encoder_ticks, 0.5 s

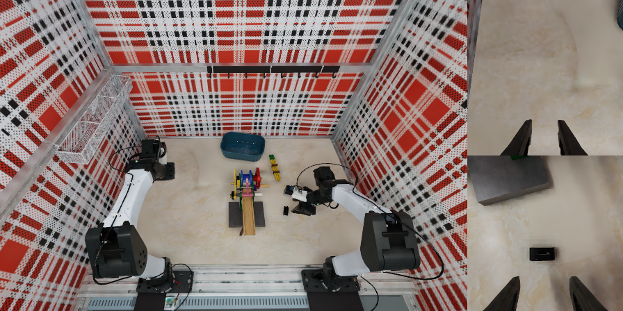R joints 2 84 49 -42 -28 -70, 273 -215 76, 15 49 -86, 97 -26 2, 50. L joints 5 83 72 -47 0 0, 366 328 194, 53 4 -85, 7 -100 0, 27. Camera -125 52 895, 64 0 -77, -1 -100 0
2070,3005,2602,1571,1728,1252,50,2100,2988,2864,1513,2051,2051,27

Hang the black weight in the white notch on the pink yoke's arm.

2069,3007,2602,1556,1732,1250,50,2100,2987,2864,1513,2051,2051,28
